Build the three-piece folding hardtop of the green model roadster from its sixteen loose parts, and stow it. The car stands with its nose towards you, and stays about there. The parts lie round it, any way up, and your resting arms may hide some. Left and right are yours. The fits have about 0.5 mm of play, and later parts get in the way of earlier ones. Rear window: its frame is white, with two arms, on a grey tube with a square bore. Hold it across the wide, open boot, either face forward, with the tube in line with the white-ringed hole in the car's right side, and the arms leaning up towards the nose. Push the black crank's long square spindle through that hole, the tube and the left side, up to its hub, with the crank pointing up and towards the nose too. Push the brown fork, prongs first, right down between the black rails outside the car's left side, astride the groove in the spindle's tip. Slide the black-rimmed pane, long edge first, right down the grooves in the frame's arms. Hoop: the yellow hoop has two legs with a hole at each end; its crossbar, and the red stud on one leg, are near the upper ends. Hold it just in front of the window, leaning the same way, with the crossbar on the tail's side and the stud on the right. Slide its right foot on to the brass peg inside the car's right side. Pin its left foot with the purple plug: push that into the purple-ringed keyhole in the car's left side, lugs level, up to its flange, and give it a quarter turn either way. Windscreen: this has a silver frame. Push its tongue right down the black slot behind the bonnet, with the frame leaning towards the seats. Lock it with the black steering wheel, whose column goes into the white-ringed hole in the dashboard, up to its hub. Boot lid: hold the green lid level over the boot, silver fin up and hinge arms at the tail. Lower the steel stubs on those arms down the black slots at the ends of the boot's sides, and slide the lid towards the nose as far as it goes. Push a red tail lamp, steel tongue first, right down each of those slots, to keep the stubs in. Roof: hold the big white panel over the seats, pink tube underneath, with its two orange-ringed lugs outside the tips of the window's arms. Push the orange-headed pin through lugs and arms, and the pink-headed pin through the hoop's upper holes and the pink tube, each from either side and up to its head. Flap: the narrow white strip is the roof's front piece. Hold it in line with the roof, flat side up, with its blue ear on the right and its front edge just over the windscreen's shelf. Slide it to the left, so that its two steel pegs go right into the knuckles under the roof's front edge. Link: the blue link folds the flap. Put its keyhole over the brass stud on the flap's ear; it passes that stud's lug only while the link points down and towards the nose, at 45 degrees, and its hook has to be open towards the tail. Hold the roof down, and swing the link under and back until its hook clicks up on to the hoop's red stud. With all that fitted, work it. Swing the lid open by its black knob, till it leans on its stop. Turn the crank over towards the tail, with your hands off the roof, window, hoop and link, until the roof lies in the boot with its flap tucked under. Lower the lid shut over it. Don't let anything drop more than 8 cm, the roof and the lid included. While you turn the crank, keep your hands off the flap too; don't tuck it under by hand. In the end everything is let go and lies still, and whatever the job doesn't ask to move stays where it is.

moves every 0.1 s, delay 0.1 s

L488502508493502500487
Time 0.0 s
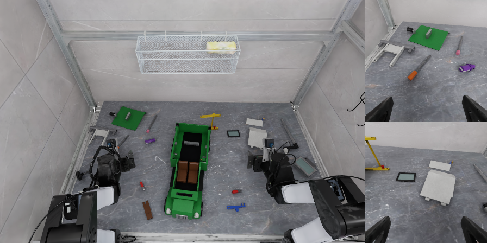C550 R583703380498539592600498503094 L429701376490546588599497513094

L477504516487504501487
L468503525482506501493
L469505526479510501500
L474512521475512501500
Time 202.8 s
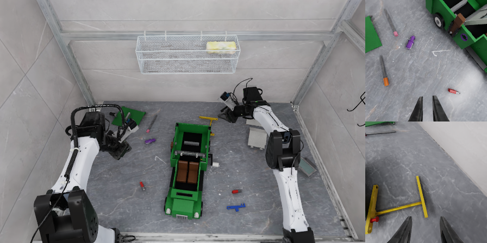C550 R546709440431560540551501586038 L444680371535585538573500432014

R491522503
R490517503
R489512503
R488510503
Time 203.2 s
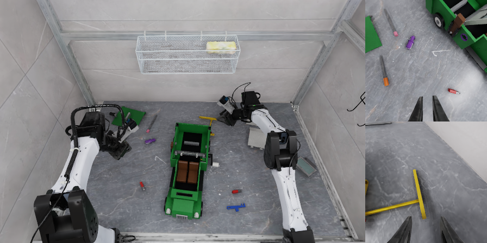C550 R546716440431561540551502586038 L444680371535585538573500432014

R489507502
R489506502
R490506503
R490507503
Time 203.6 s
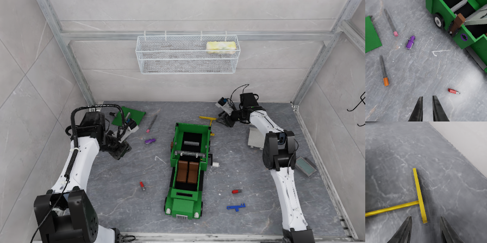C550 R545718440431560539550501586038 L444680371535585538573500432014

R490509503
R490506503
R491501503
R492497504
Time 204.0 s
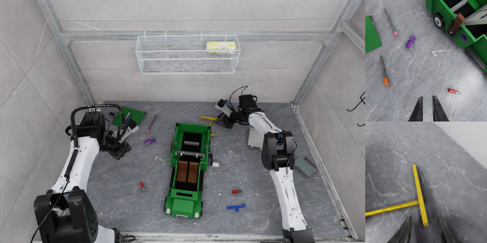C550 R544721440431561538550502587038 L444680371535585538573500432014

R493496504
R493496504
R493498502
R493499502
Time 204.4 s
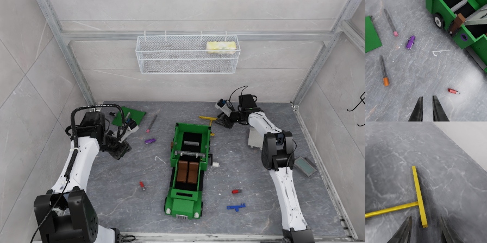C550 R544721441431560539550501587038 L444680371535585538573500432014

R493499502
R493499502
R493499502
R493499502
R493499502
R493499502
R493499502
R493499502
R494499502
R496500502
hold
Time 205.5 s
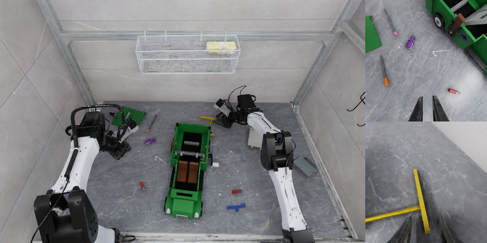C550 R542720441430560539550501587038 L444680371535585538573500432014

R502500502
R502500501
R502500501
R502501501
R502501500
R502501500
R502501500
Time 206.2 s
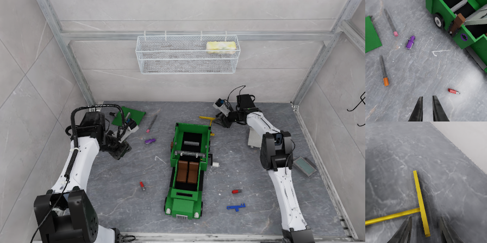C550 R542720441431560540550501586038 L444680371535585538573500432014

R502501500
R502501500
R502501500500501499462
R502501500500501499462
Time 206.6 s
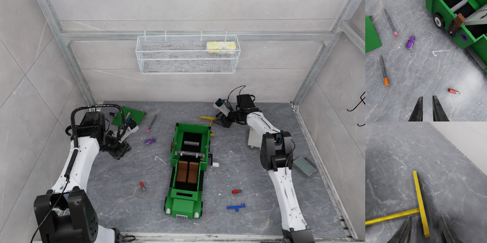C550 R542720441431560540551501586016 L444680371535585538573500432014

R502501500500501499484
R502501498499500500495
R502501498499500500495
R501501498499500500495
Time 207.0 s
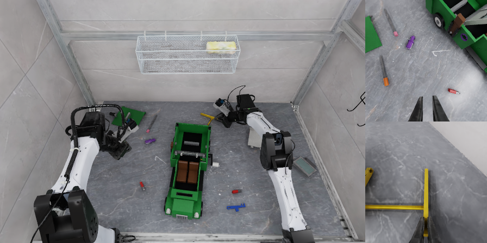C550 R542720442431560541551500586006 L444680371535585538573500432014

R501501498
R501501498
R501501498
R501501498
R501501498
R501501498
R501501498
R501501498
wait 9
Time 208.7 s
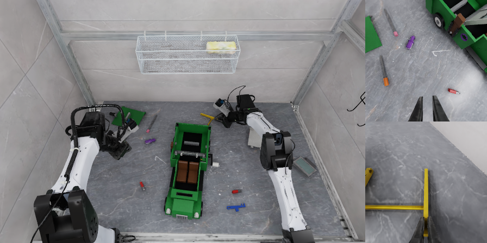C550 R542721442431560541551500586006 L444680371535585538573500432014

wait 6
R504493500 L508488496500502500509
R507487501500501500495 L516477492500504500509
R509482502 L521468490500505500505
R508476503501501500495 L525464485501505499500
R510471505 L526467480500505499500
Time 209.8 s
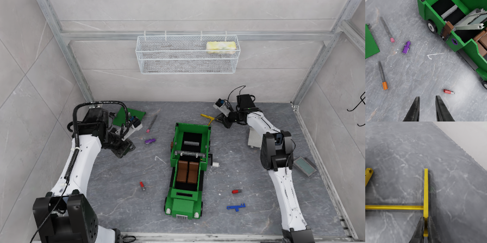C550 R543720440431562539551503586006 L450673370538585537569501427023

R510466508504502500495 L524473478499504499500
R512465509505502500495 L525476476498505499500
R515463512507503500495 L526478474498505500500
R516462515508503500495 L525480475499505500500
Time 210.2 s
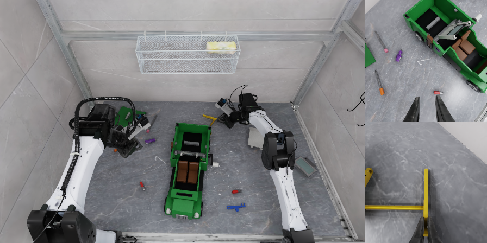C550 R546720439433564537553507585006 L460665363542584534562500422023

R518460517509503501495 L524483471499505500500
R519457519510503501495 L523486470500505500500
R517459518511503501495 L521489471500505500500
R517461517510503501495 L521496469500506500500
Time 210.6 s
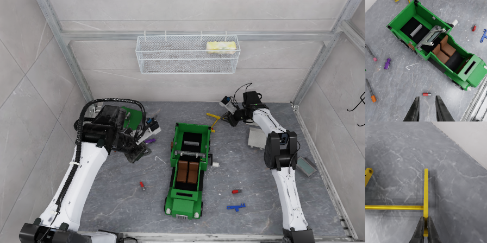C550 R551717440434565539556508583006 L470659354547582531554501416023

R516462516510503500495 L519505466499506500500
R515461516510502500495 L517512467498506501500
R522457515511504500495 L514517470498505501500
R529454513511505500495 L513520474499504501500
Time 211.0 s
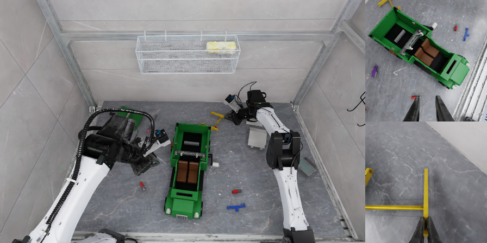C550 R556714441435565540558508581006 L477659342552582526545500411023

R536456509510506500495 L509523481500503501500
R539455509511507500495 L506521489
R521449502512501501495 L502513500
R501443496512494501495 L500507505502498500500
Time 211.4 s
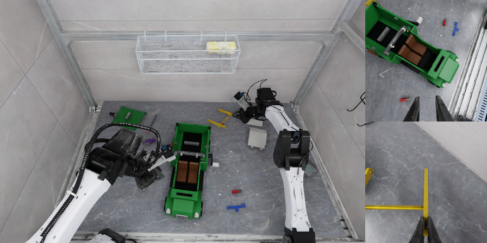C550 R567709439439566544564509576006 L480666335553582521540498409023

R488442495513490502495 L499503507502498500500
R480440489512487503495 L499503506
R477438485511485503495 L499503504
R478441486511486503495 L499503504
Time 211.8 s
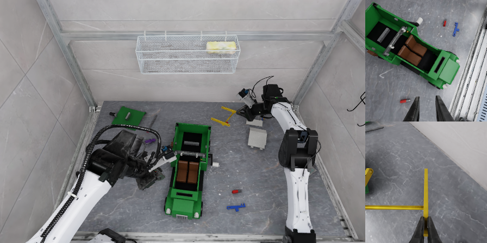C550 R566700435435564541559508580006 L481666336553582522541499409023

R468449487511485504495 L498504504
R459458487511485504495 L498504504
R454465488511485505495 L498504504
R450468486511484505495 L499504504
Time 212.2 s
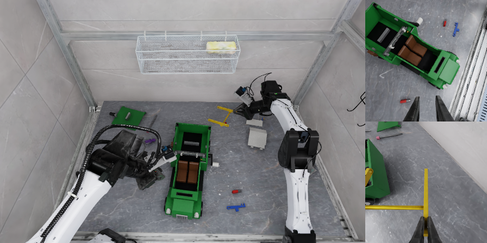C550 R557694430430562534549508587006 L481666336553582522541499409023

R451470485510484506495 L499504504
R455470486510485506495 L499503503
R456470484510485506495 L498503503
R456470482510485507495 L498503503
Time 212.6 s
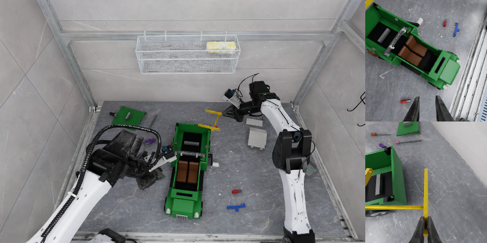C550 R544693424424560525537509593006 L481666336553582523541499409023

R457470481510486507495 L498503503
R456469480510485507495 L498503503
R456469480511485508495 L498503502
R458469481511485508495 L499503502
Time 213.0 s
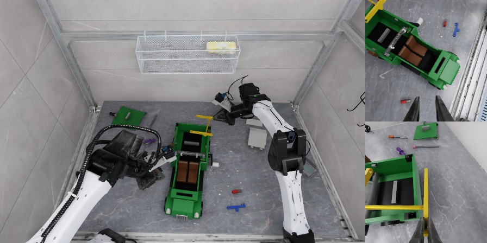C550 R532692417420557515525510596006 L481666336553582523541499409023

R459469478510485508495 L498503503
R459468477510485509495 L498503503
R460469476509486509495 L498503503
R460469474509486509495 L499503502
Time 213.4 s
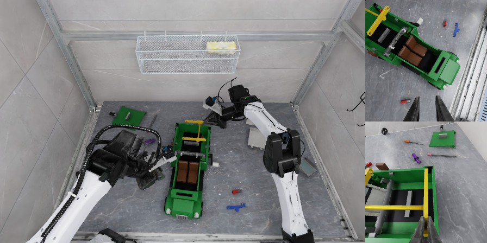C550 R520690409416554505512510599006 L481666336553582523541499409023

R460469473509485509495 L498503503
R462469474509485510495 L498503502
R463470472509485510495 L498502502
R464470470508485510495 L498502502
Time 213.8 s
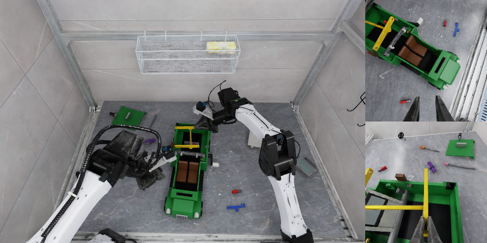C550 R509689400414551495499509600006 L481666336553582523541499409023

R466470469508486510495 L498502502
R466470467508486511495 L498502502
R466470465507485511495 L498502502
R467469469508486512495 L499502502
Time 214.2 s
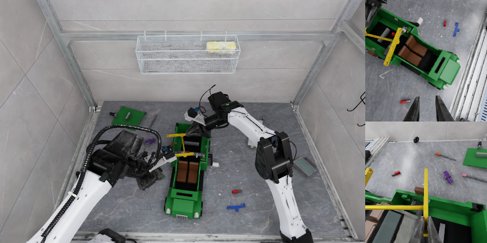C550 R500687389414548484487510599006 L481666336553582522541499409023

R467469468508486512495 L499501502
R469470466507486512495 L499500502
R471469467507486512495
R478471477507489511495
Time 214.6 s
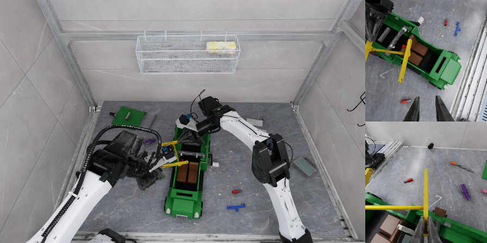C550 R491686378414544473475509596006 L480666336553582523541499409023

R482472481507491511495
R486473483506492510495
R486473483506492510495
R485473483506492510495
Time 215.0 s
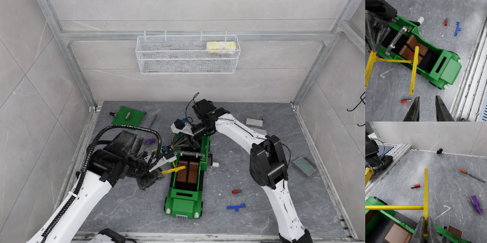C550 R487685373415542468468508595006 L480666336552582523541499409023

R487474486506493509495
R489475488505494509495
R491475490505495509495
R491475490505495509495
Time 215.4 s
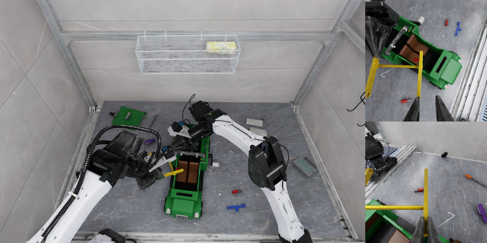C550 R485684370416541465465507593006 L480667336552582523541499409023

R490475489505494509495
R489475488505494509495
R491476491506495509495
R492476494506496508495
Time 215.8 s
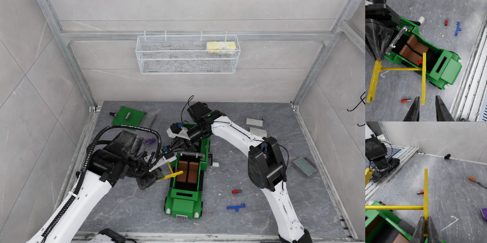C550 R484684367416540463462507592006 L480667336552582523541499409023

R494476497506497508495
R494476498505497508495
R494476498506497508495
R494476498506497508495
R494476498506497508495
R494476498506497508495
R494476498506497508495
R494476499506497508495
R494476499506497508495
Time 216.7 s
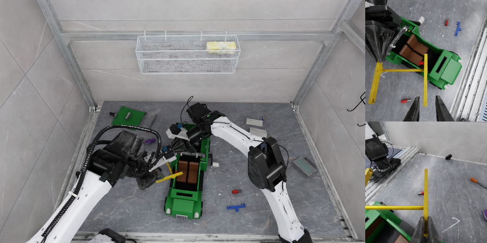C550 R484683367416539462462507592006 L480667336552582523541499409023

R494478499505497508495
R494479499505498507495
R495480499505498507495
R495480499505498506495
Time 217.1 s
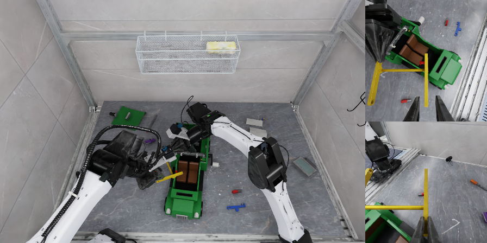C550 R483682367416538462461506592006 L480667336552582523541499409023

R495482499504498506495
R495484499504498505495
R495484499504498505495
R495485499504498505495
R495484500504498505495
R495484500504498505495
R495484500504498505495
R495485500504498505495
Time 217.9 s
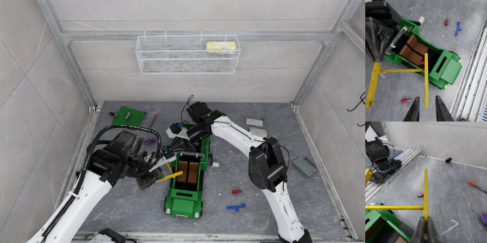C550 R483681367416538462461504592006 L480667336552582523541499409023

R495485500504498505495
R495485500504498505495
R495485500504498505495
R495485500503499505495
R495485500503499505495
R496486500503499505495
R496487500503499504495
R496487500503499504495
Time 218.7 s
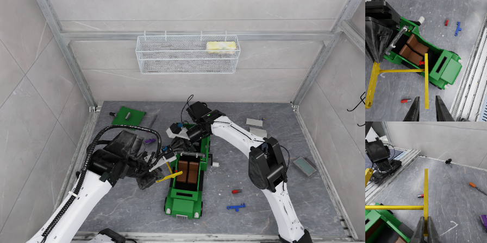C550 R483681366416537462460504592006 L480667336552582523541499409023

R497488500503499504495
R497488500503499504495
R497488500502499504495
R497488500502499504495
R497488500502499504495
R497488500503499504495
R497488500503499503495
R497488500503499503495
R497488500503499503495
R497489501503499504495
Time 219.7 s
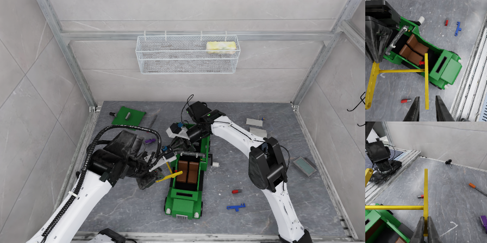C550 R483680366415537462460503592006 L480667336552582523541499409023

R497489501503499504495
R497490500502499503495
R497491500502499503495
R497491500502499503495
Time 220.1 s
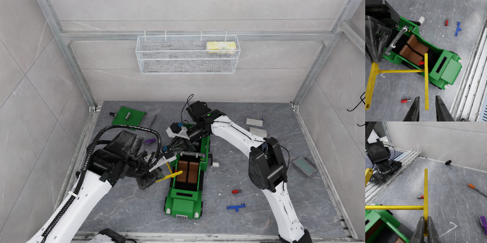C550 R483680367415537462460502592006 L480666336552582523541499409023

R498492500502499503495
R498493500
R498493500
R498493500
R498493500
R498493500
R498493500
R498494500
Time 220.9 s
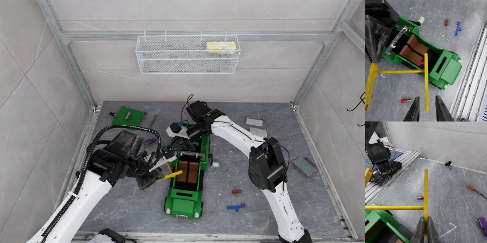C550 R482679366415536461459502591006 L480666336552582523541499409023

R498494500
R498494500
R499495501
R499495501
R499495501
R499495501
R499495501
R499495501
R499495501
R499496501
R499496500
R499497500
R500497500
R500497500
R500497500
R500498500
R500498500
R500498500
R500498500
R500498500
R500498500
hold
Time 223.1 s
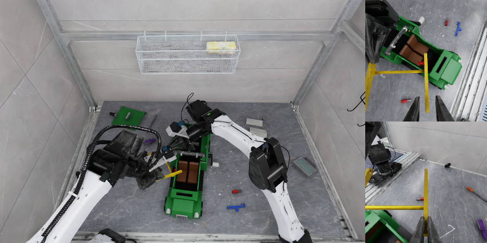C550 R482678366415535462459500591006 L480666336552582523541499409023

hold
hold
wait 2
L503506502
L506512504501499500500
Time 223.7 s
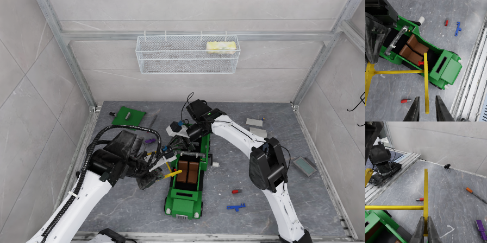C550 R482677366415535462459500591006 L480666337552582524541500409023

L508517505
L509522504
L507517502
L507515502
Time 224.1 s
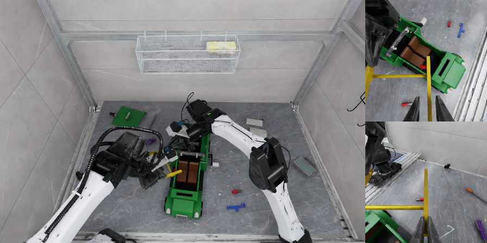C550 R482677366415535462459500591006 L482669339553581525543501410023

L507515501
L507517500
L505516499
L504515499
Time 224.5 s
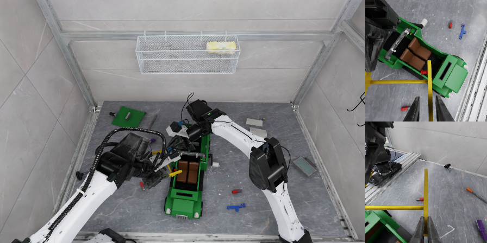C550 R482678366415535462459500591006 L484671340553581526543501410023

L505515499
L506516499
L505516499
L503514498
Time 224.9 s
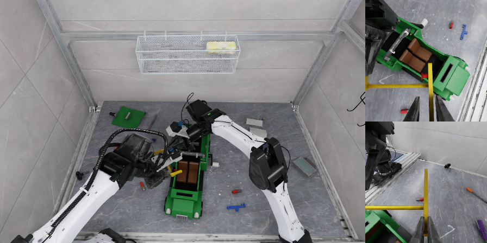C550 R482678366415535462459500591006 L485673341553581526543501410023

L502512497
L501511496
L501510495
L501510495
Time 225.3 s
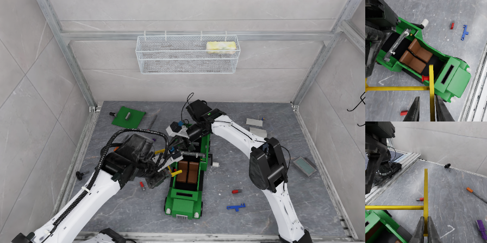C550 R482678366415535462459500591006 L486674341553581527543501410023

L501510495497501501500
L500510495497501501500
L500510495497501501500
L500510495
L501510495
L501510495
L501509496
L501507496
